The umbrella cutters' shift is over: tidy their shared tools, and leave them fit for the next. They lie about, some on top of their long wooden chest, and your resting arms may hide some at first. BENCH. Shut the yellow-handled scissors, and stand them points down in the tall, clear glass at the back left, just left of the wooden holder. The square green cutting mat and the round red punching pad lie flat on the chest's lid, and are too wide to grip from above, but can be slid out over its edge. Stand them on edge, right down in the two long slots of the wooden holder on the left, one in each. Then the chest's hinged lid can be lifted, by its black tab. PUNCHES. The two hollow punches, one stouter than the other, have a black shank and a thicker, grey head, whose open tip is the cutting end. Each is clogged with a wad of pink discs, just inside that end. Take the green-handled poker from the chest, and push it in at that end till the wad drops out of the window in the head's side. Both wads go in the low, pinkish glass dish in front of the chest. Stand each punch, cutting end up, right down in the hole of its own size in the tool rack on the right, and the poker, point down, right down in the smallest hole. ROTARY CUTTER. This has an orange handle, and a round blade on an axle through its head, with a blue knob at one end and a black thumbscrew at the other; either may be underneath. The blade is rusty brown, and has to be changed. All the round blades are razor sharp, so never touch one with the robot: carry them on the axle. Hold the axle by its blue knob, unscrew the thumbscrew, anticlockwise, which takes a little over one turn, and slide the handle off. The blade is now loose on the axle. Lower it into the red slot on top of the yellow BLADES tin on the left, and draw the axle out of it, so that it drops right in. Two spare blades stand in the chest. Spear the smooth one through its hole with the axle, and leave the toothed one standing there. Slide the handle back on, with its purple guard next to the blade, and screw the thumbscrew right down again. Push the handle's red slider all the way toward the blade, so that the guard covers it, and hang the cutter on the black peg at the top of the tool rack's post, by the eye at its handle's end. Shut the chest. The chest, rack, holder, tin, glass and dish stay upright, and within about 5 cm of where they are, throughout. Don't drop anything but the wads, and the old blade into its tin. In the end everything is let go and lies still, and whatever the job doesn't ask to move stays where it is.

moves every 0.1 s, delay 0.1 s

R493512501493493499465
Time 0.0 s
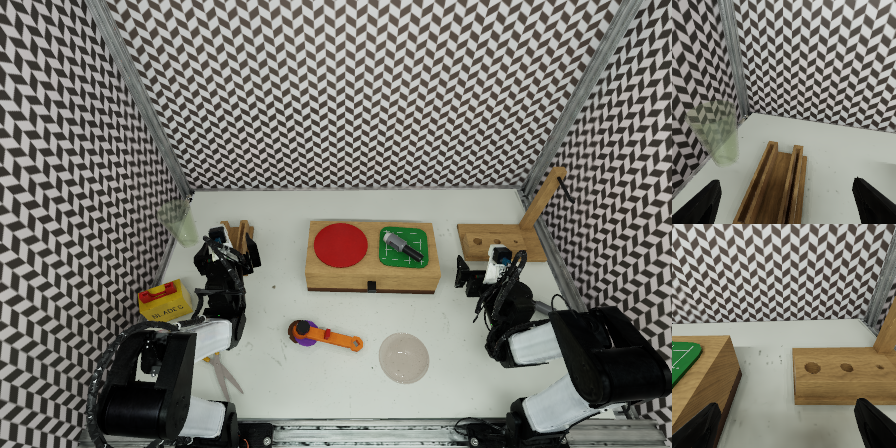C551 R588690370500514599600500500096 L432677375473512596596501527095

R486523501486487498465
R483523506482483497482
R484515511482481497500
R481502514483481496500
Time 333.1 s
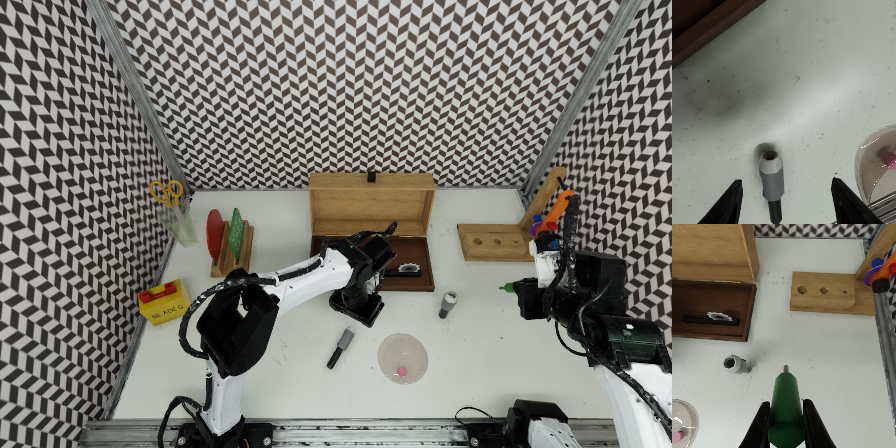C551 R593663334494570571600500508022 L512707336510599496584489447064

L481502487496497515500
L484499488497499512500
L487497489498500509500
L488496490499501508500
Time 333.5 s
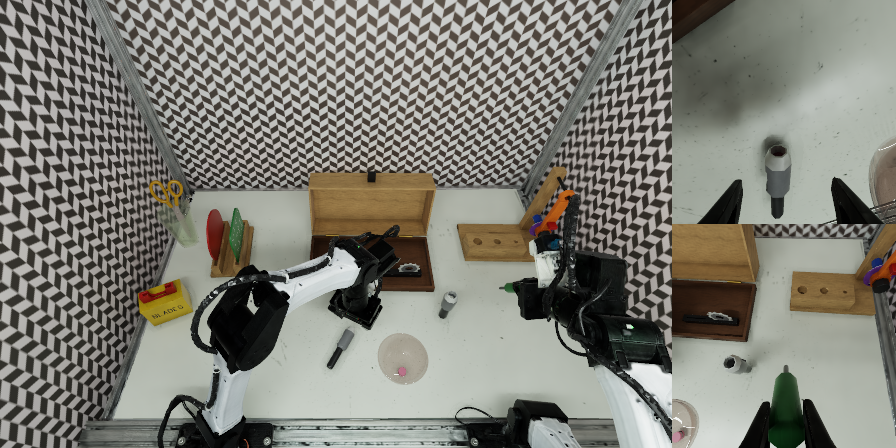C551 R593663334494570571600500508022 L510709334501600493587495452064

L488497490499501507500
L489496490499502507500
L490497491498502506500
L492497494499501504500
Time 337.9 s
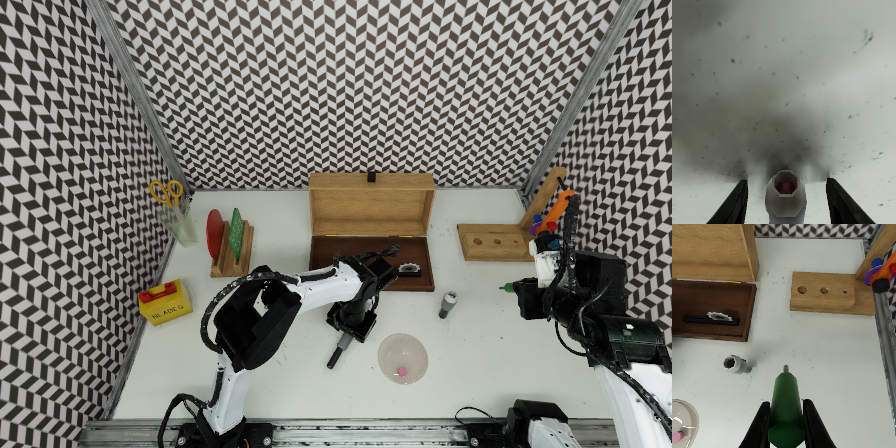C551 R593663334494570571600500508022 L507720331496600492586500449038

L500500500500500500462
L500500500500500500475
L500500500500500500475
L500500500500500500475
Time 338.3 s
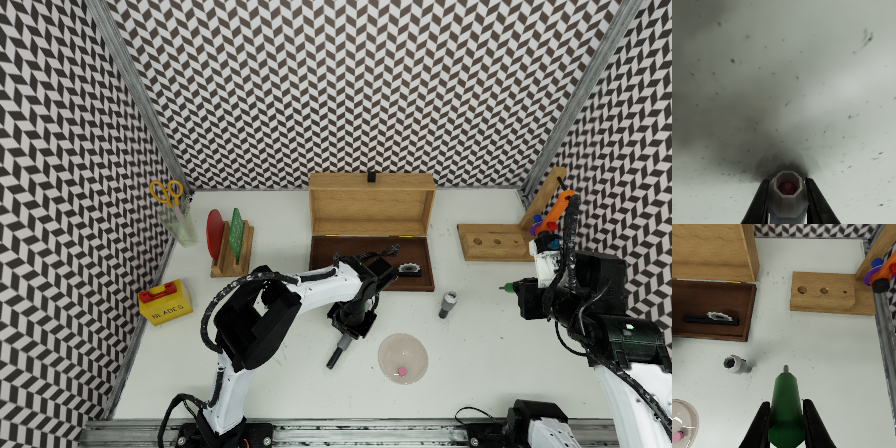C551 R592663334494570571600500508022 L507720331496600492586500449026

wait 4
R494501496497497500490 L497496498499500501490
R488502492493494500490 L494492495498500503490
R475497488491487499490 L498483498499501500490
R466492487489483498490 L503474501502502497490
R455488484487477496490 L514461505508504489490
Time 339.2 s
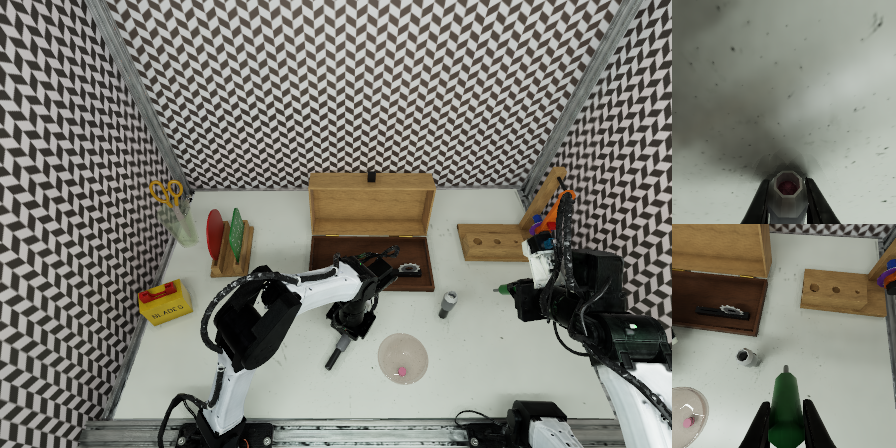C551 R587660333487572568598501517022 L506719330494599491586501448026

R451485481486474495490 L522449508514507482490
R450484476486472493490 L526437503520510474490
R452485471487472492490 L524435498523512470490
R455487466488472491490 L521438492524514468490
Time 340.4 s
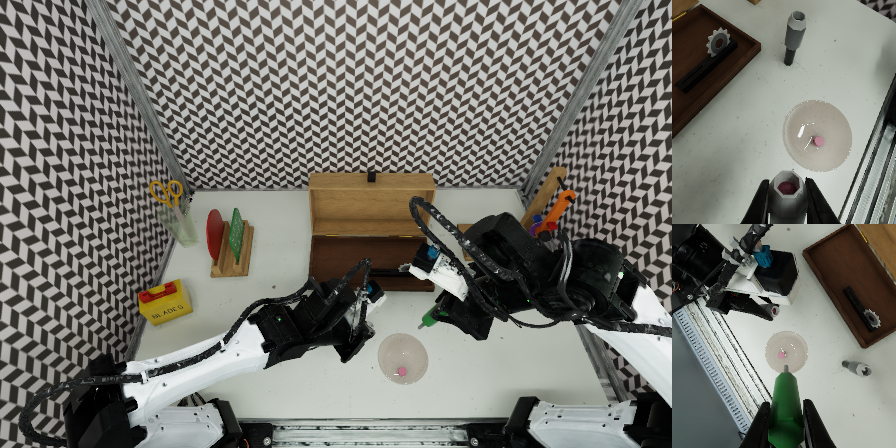C551 R541642310457587524550501586022 L518679318569566531550489414026

R503504498499500495490 L541442491530521463490
R504505500499500496490 L543457492528521467490
R503505500499500496490 L545466492527521470490
R502504502500501497490 L543477494523519474490
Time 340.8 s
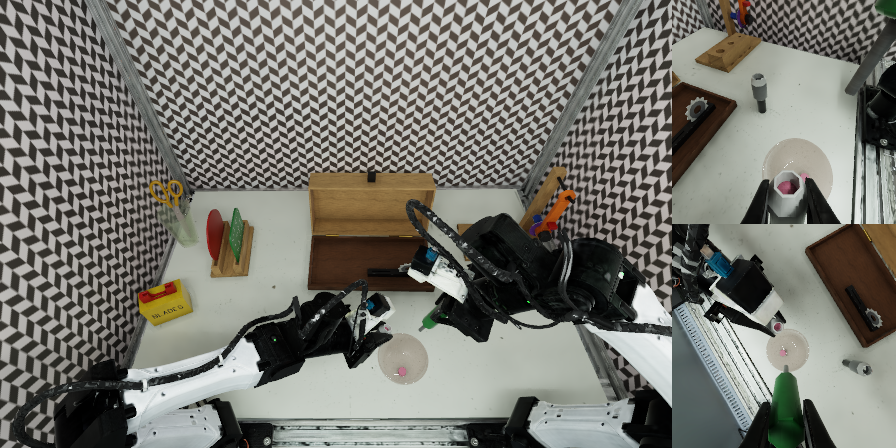C551 R541642310457587523550501587022 L528678315586543527531498405026

R501504504500501498490 L539481494521517476490
R499507504501501499490 L532479497518513478490
R497510505501501500490 L527479498516511479490
R498519505 L519482499513508481490
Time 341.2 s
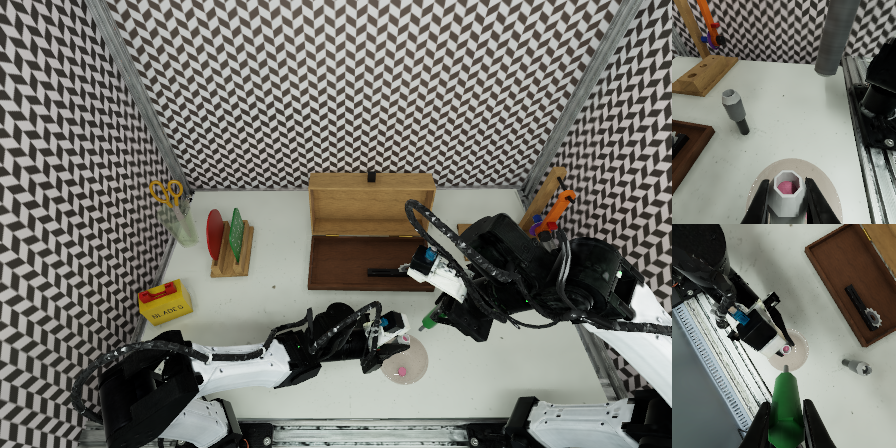C551 R541643310458588523550501587022 L537686314592534519518506402026

R499526504 L514488500511505484490
R500529503 L508495500508503487490
R499528503 L506498501507502489490
R498526504502501501490 L505496501506502490490
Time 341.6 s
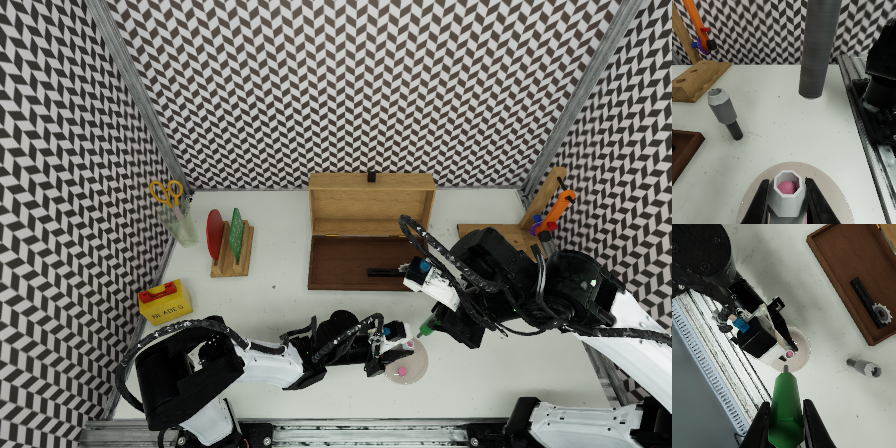C551 R541651310459589522550501587022 L538693314593532517515508401026

R497524504501500500490 L505494501505502491490
R497521504 L505486502505502491490
R498518503 L503486501504501492490
R500514502501500500490 L502486501503501493490
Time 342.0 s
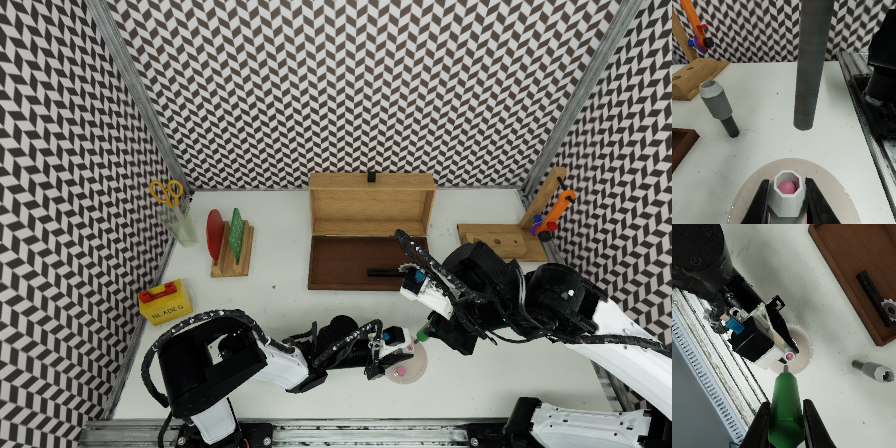C551 R541659310460589522550501587022 L539696314594530516514509401026

R501511501 L502486501503501494490
R501507501 L502486501503501494490
R501506501 L502486501503501494490
R502504501 L502487501503501494490
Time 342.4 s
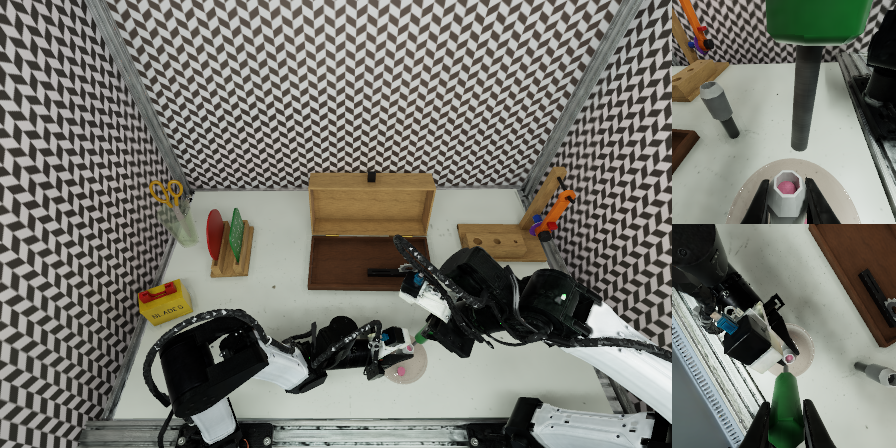C551 R541661311459589522550501587022 L539696313594528516514509401026

R502504501 L502488501503501495490
R502505500 L502491501502501496490
R502505500 L501494500
R502504500 L500497501
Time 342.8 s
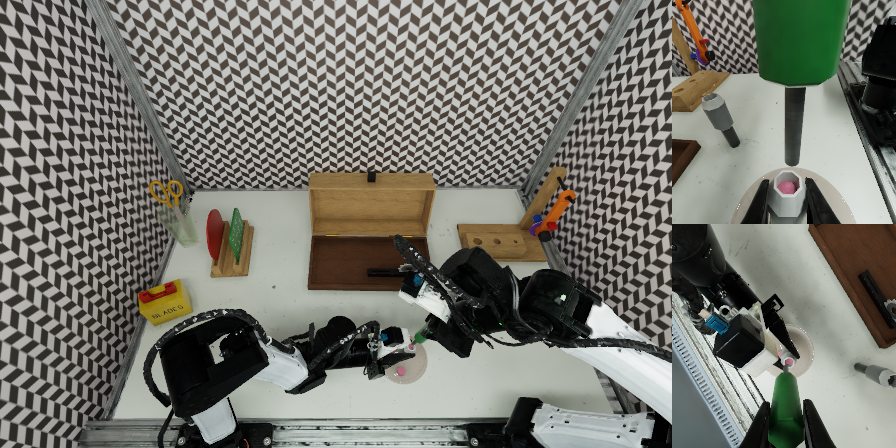C551 R541661311459588523550501587022 L540693313596524515513511401026

R501502500
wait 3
R499501501
R498502503500500500490
R499506503
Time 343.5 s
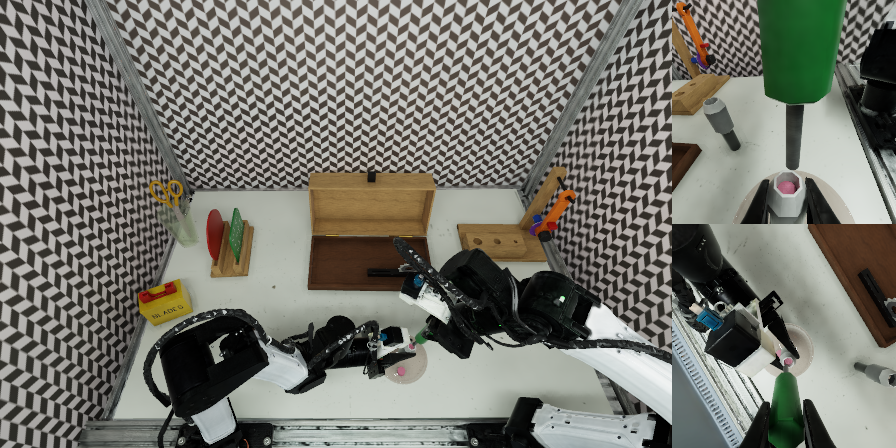C551 R541662311460589523550500587022 L540693313596523515513511401026

R499509504
R500511503
R499510504
R499508504501501502490
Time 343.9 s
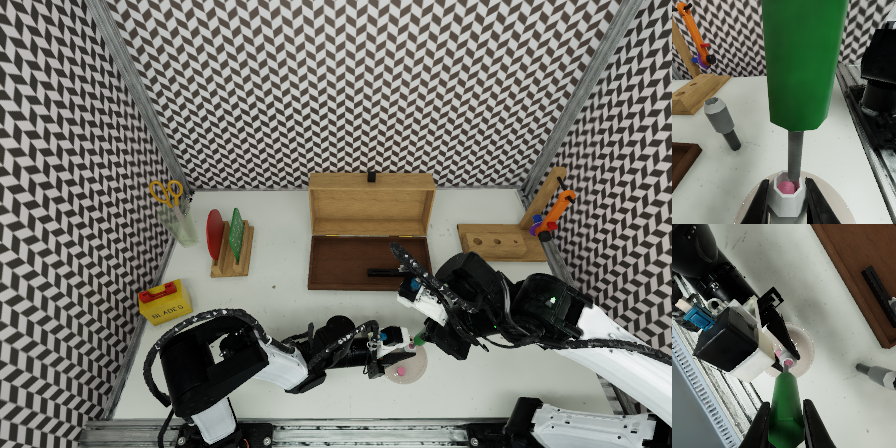C551 R541665311460589522549500587022 L540693313596523515513511401026

R498507505
R497508505
R497509505
R498507504
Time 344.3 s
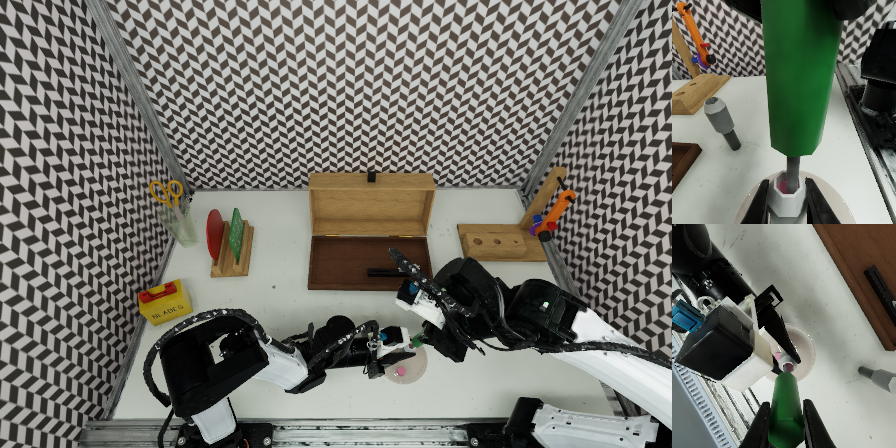C551 R540669311460589523549500587022 L540693313596524515513511401026

R499506503
R499507502 L501498499
R499509502 L502497499
R499508502 L502496499
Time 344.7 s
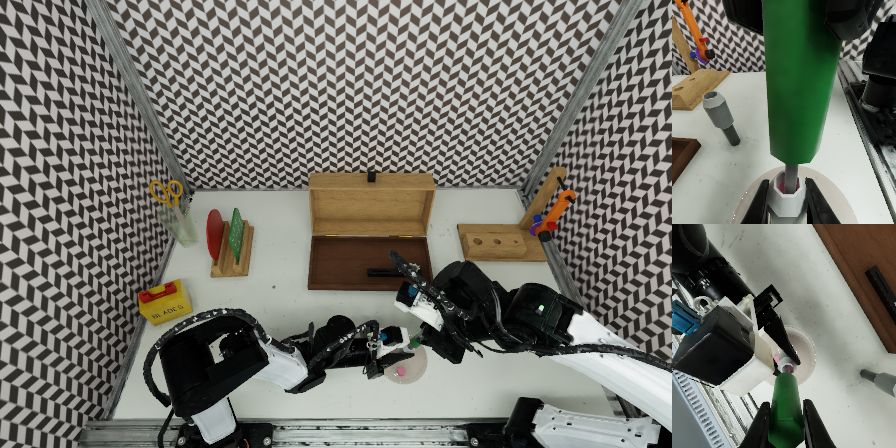C551 R540671312459588524549500587022 L539695313595526516513510401026

R500509502498502498490 L503494499
R501510501498501498490 L503492500
R501509501498501498490 L503492500501500497490
R501509501498501498490 L502492500501500497490
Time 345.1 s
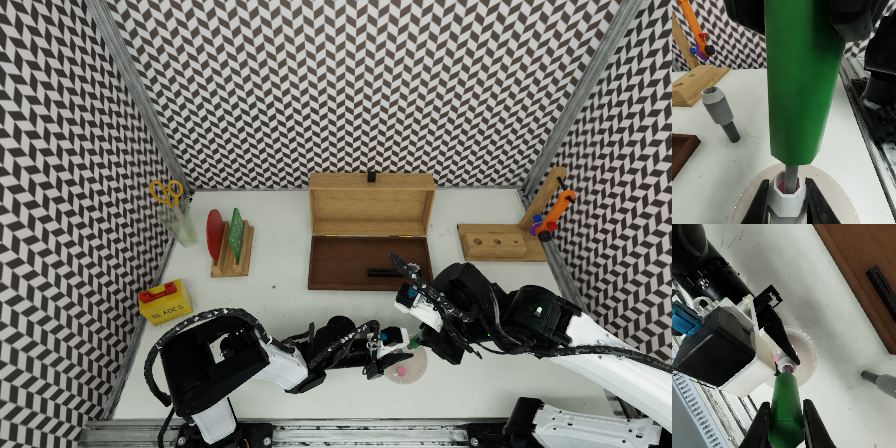C551 R540671312458588524549500587022 L539695314595527516514510401026

R501508501498501498490 L503490500502500497490
R501507501498502498490 L502490501502500497490
R501507501498501498490 L502490501502500497490
R502507501498501498490 L502491501502500497490
R501507500498501498490 L502491501502500497490
R501507499498501498490 L502491500502501497490
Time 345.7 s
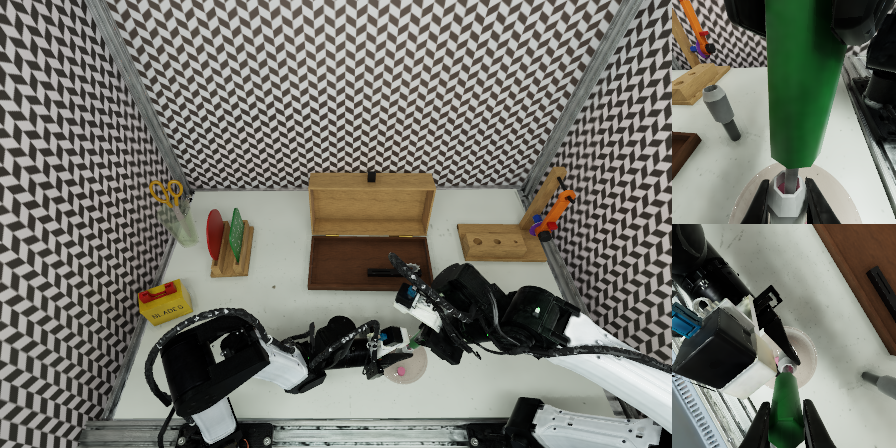C551 R539672312459588524549500587022 L539695314595526517514510402026

R501503500 L501495500
R501498499 L499505500
R501497498 L499509501498499504490
R501497498 L499509501498499504490
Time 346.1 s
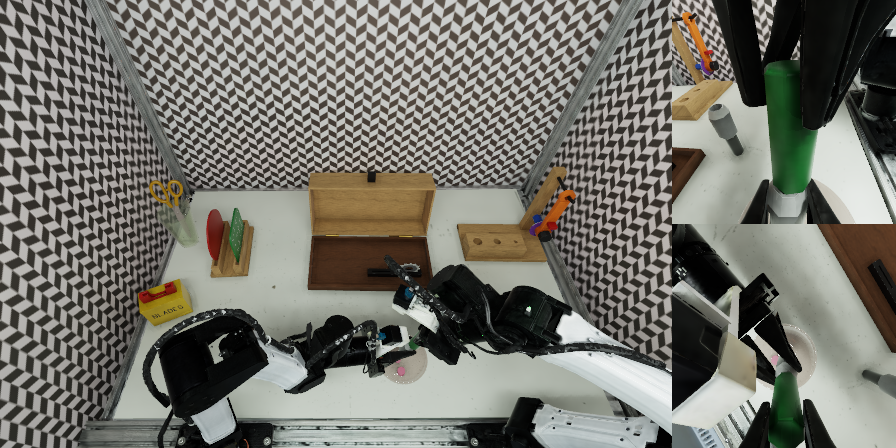C551 R540674312461589523550499587022 L540691314597521516513512402026

R501497498 L499509501498499504490
R501497498 L499508501498499504490
R500496498 L498507500498499503490
R500496499 L498507500499499503490
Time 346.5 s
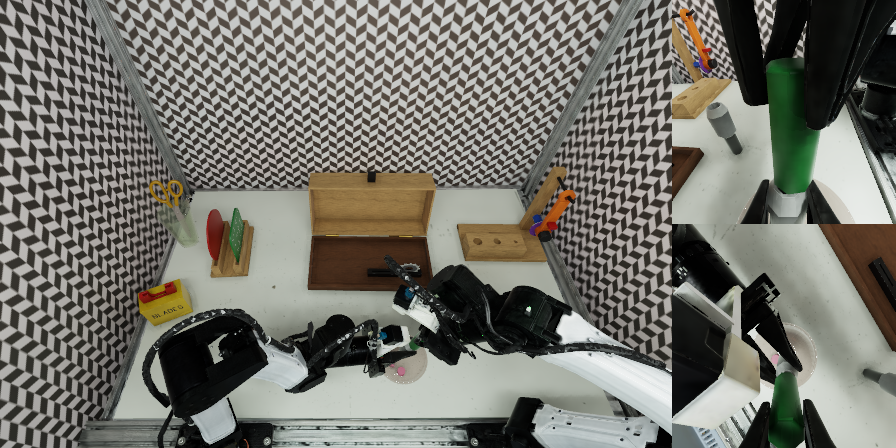C551 R540674312461589523550499587022 L540691314596522515513511401026

R500496499 L498506500
R500497499 L498505500
R500497500 L498504501
L499503501
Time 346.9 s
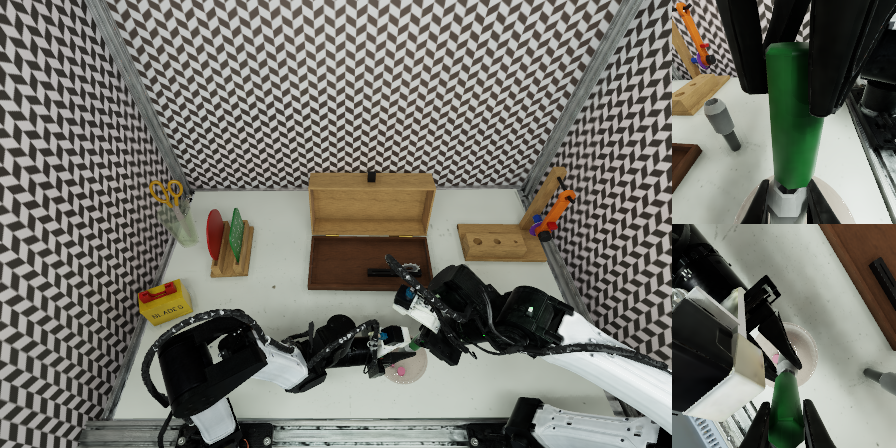C551 R540674312461589523550500587022 L540693313596524515513511401026

hold
hold
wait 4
R501499498499500499490
R504498496498500498490
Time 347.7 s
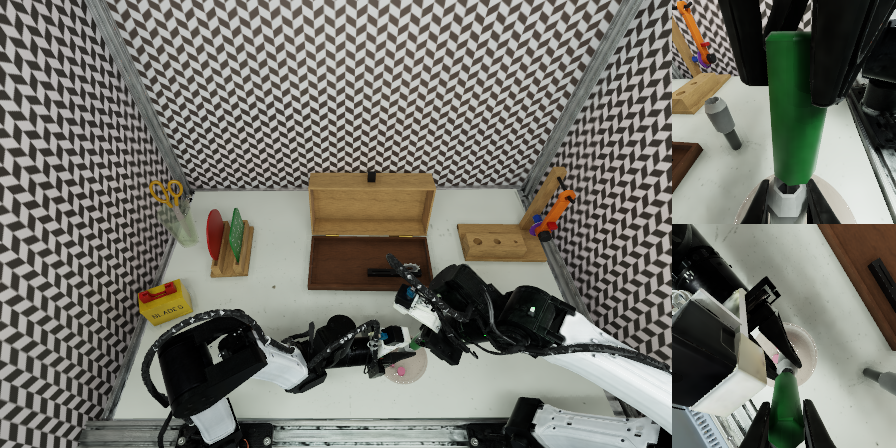C551 R540673312460589523550500587022 L540693314596524516513511402026

R505493496
R506490496
R506488495498500498490
R507489495497500497490
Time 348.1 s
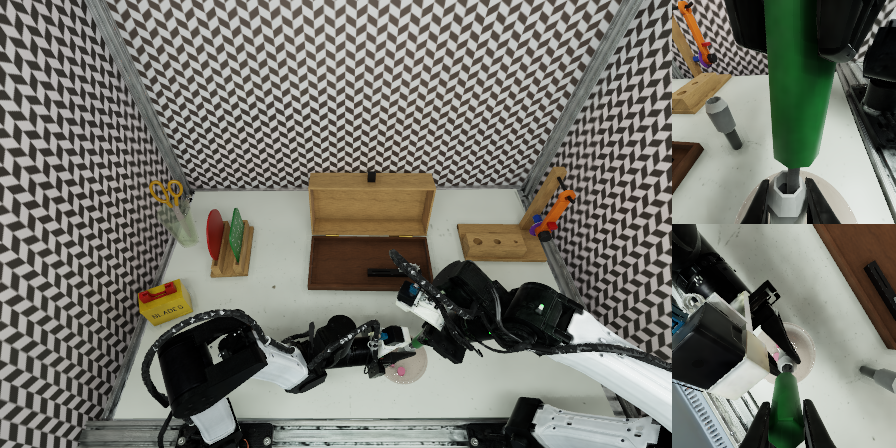C551 R541670312460589523550500586022 L540693314596524516514511402026

R506486496498500497490
R504484497498500498490
R502484500
R499486502501500500490 L500500498
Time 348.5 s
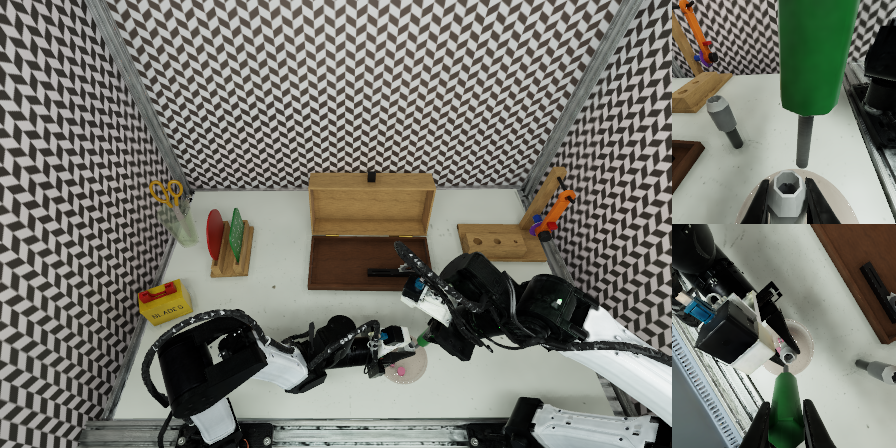C551 R542663310461589522550501586022 L540693314596524517514511402026

R499493502
R499499502
R499501503
R498501503
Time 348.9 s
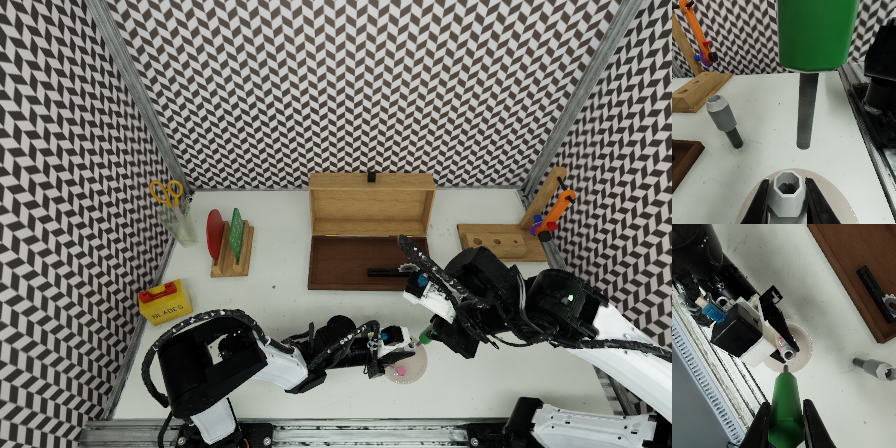C551 R543660310460589522550501586022 L539693314596524517514511402026

R497501504
R497501504
R498500504
R498499503
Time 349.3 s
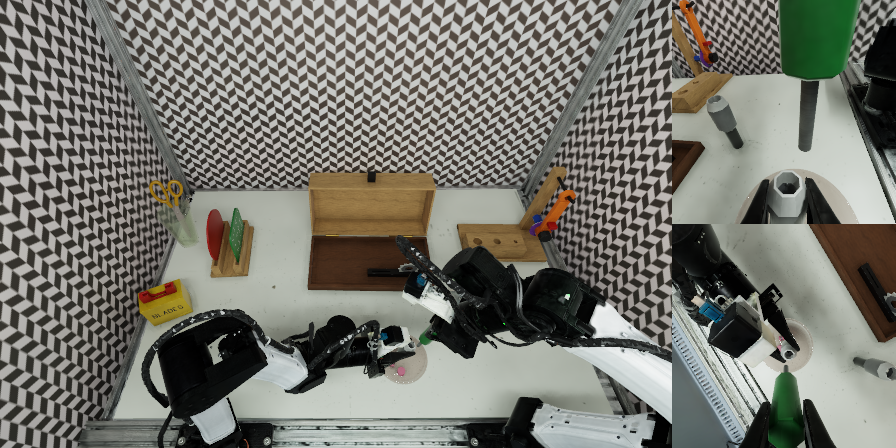C551 R542661310461590522550501586022 L539693314596524517514511402026

R498499503
R499499502
hold
hold
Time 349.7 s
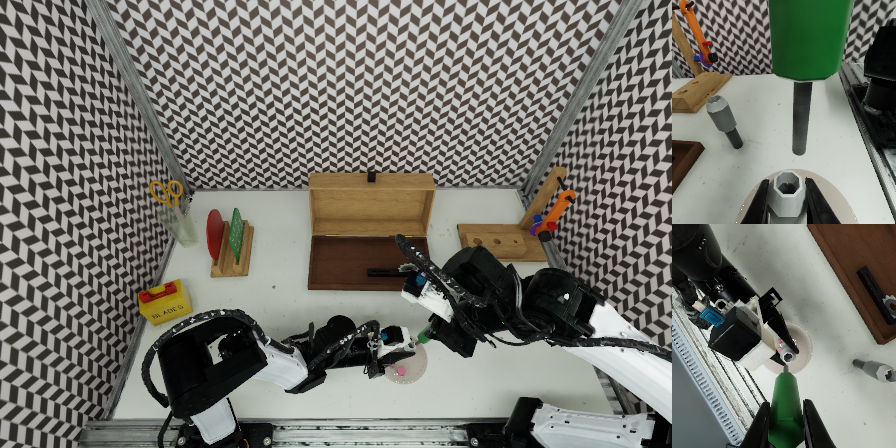C551 R542661311460589523550501586022 L539693314596524517514511402026

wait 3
R501499506499502500490 L499503499498500502490
R501499512499505500490 L497505498497500504490
R504497527499510499490 L497499498496500505490
R506495538499514498490 L497492497496500506490
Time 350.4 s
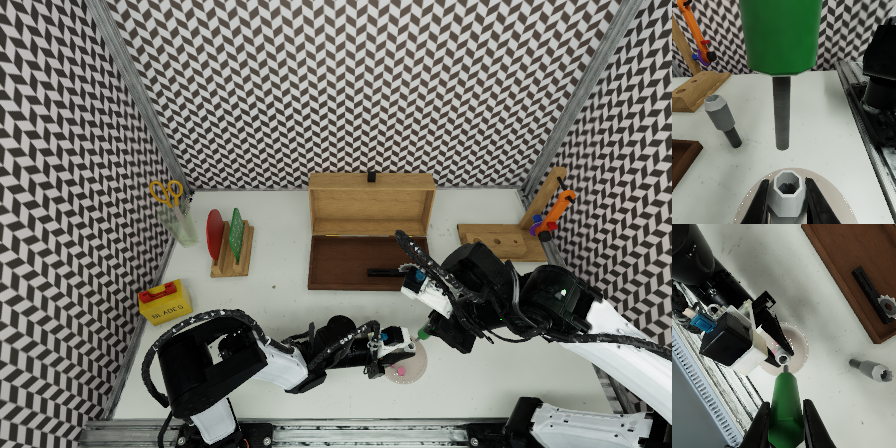C551 R542660314462589524554500584022 L539694313595527516514510401026

R510493552498519498490 L499476498498500503490
R513494558498521498490 L501465499
R520497561497522498490 L506453501500501497490
R524500560496522498490 L509447501501501494490
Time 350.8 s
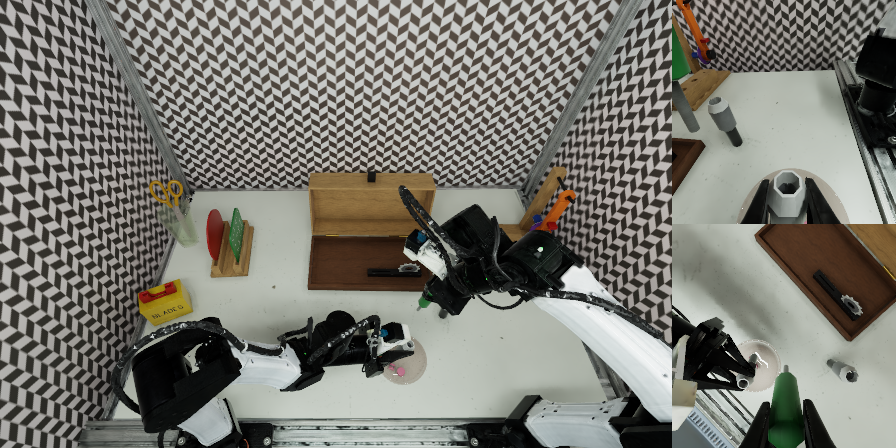C551 R545658331469590530569500572022 L538687313595528516513510401026

R530501558496522498490 L518449501501503491490
R533503556496522498490 L526454501500504489490
R538506551496522498490 L540468504498506488490
R541509549495522499490 L551481506496506488490
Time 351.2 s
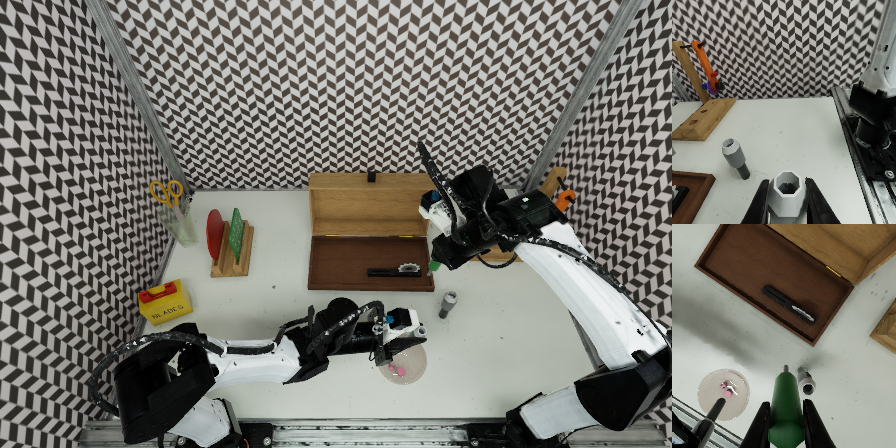C551 R554658352478591535584500554022 L544673314597518514512511401026

R545511545495521499490 L557500510495505490490
R548512544495521499490 L558507510495504490490
R551514539495520499490 L553513510496502491490
R553515536494520499490 L549518509496500491490
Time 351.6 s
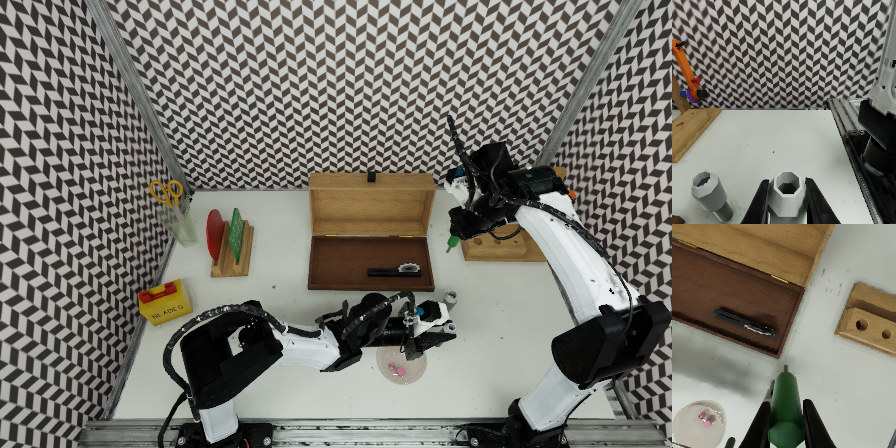C551 R569661370487592537594500533022 L561679317599514508508505400026

R556518532494519500490 L538520506497499493490
R557519529494519500490 L530521506498498494490
R557521523494518500490 L520514505499498495490
R557520521495518500490 L514509506500498495490
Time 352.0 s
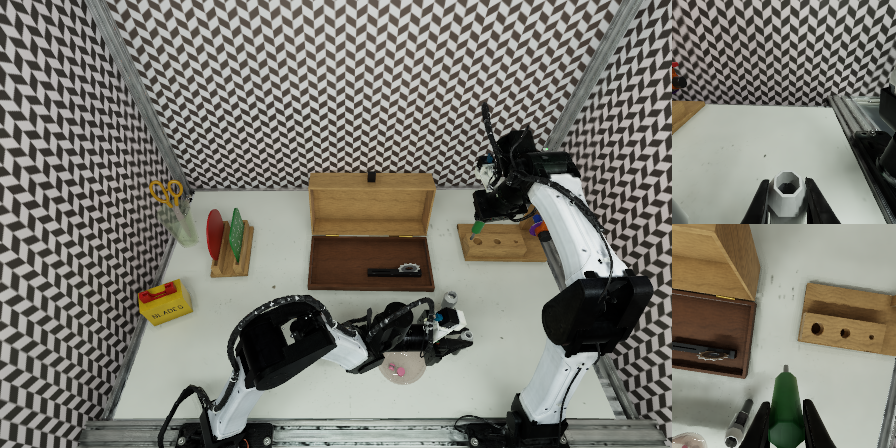C551 R588665383495593536599500513022 L571692318599513505505500400026

R555520516495517501490 L509504506501498496490
R554520513495516501490 L508502505501498496490
R550520509495515501490 L507501505501498497490
R546520506495514501490 L506501505500498497490
